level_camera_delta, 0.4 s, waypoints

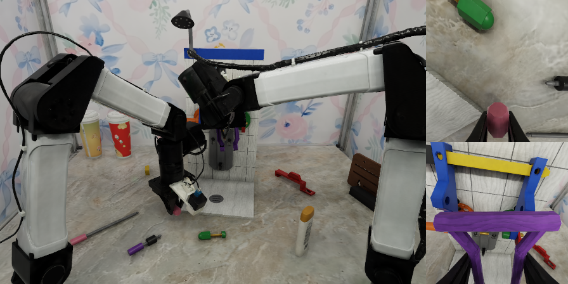R 35 211 665, 15 32 94, 98 -14 -11, 58. L -100 436 572, 0 100 0, -73 0 -68, 20. Camera 484, 0 40 92, 100 -1 0

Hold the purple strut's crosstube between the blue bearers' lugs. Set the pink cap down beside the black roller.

R491510508507501506489 L459508500500510500488
